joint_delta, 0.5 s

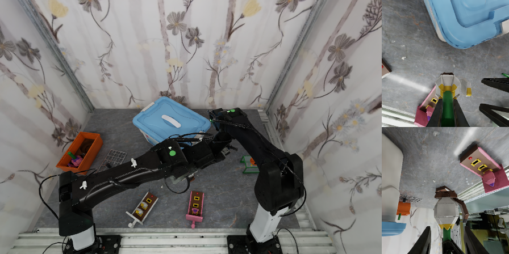R joints 19 105 93 -84 -38 80, 266 -104 185, -28 55 -78, -89 -46 0, 41. L joints -65 110 109 -75 -20 -92, 231 -41 203, 42 -5 -91, 45 -86 25, 14. Camera -57 -60 803, 63 -1 -77, 0 -100 1

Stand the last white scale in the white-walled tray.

R514493440568490518501 L500500500501500500486
